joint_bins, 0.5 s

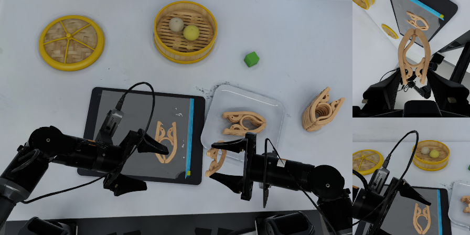R joints 9 42 -36 62 61 65, 145 -103 236, 28 87 -41, -85 3 -52, 63. L joints -25 64 -47 -63 70 -35, 132 42 242, -13 -87 -47, -59 45 -67, 99. Camera 3 26 901, 34 -6 -94, -3 -100 5

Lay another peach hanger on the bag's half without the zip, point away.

176 154 111 191 116 72 146 137 118 140 58 124 133 255
